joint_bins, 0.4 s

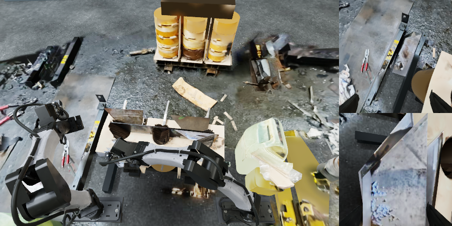R joints 69 133 101 -32 11 -25, 224 192 28, 32 36 -88, 94 -4 33, 84. L joints 26 82 53 -23 6 7, 344 465 135, 60 20 -77, 31 -95 0, 91. Camera -100 -19 889, 56 3 -83, 1 -100 -3

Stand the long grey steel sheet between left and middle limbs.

133 124 115 150 156 118 204 128 128 128 128 128 128 255
